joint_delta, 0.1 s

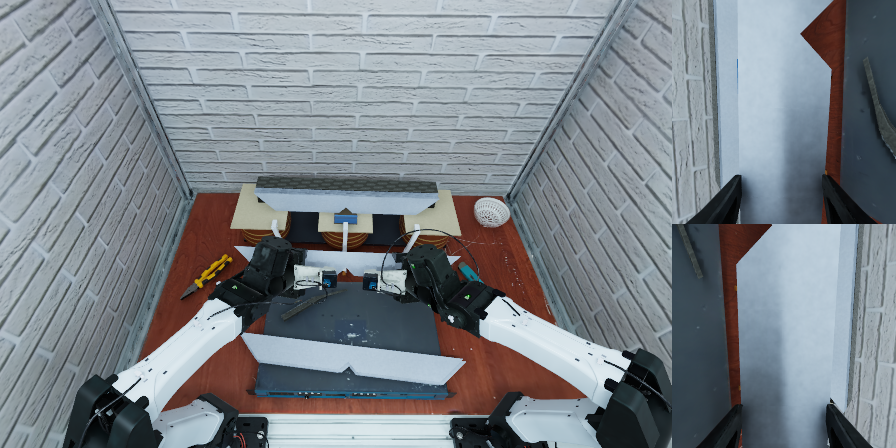R joints 42 74 53 -18 16 -64, 315 -87 196, 74 29 -61, 64 -2 77, 59. L joints -28 69 50 -19 -2 73, 323 136 198, 71 -35 -61, -64 1 -77, 59. Camera -118 64 890, 63 -1 -78, 0 -100 1

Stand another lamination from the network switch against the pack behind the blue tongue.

R472534467683522410484 L522540464686484563484
